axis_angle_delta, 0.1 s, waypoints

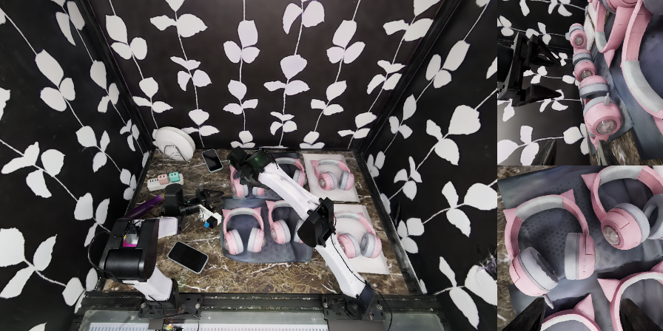R 422 10 164, 49 -16 -86, -24 -97 5, 70. L 347 159 144, 46 -86 -21, -23 11 -97, 41. Camera -109 58 897, 64 -1 -77, 0 -100 2

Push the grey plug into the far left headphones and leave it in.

right position: 0.1 0.1 -0.3; rotation: 0.72 0.63 0.28 0.1
left position: 0.0 0.1 0.0; rotation: 0.11 0.41 0.91 0.6; gripper: 4.2
